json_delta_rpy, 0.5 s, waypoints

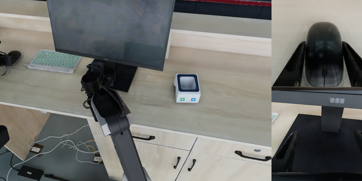R 506 -171 75, 99 -6 -11, -6 -100 -1, 84. L 658 328 27, 88 -18 -44, -20 -98 0, 53. Camera -124 -321 690, 64 1 -77, 0 -100 -1

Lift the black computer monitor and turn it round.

{"right": {"position": {"x": 12.7, "y": 1.1, "z": -2.3}, "rotation": {"roll": -0.6, "pitch": -3.5, "yaw": -6.9}, "grip": 0.80}, "left": {"position": {"x": 2.0, "y": 5.0, "z": -10.7}, "rotation": {"roll": 0.0, "pitch": -1.2, "yaw": 0.5}, "grip": 0.11}}
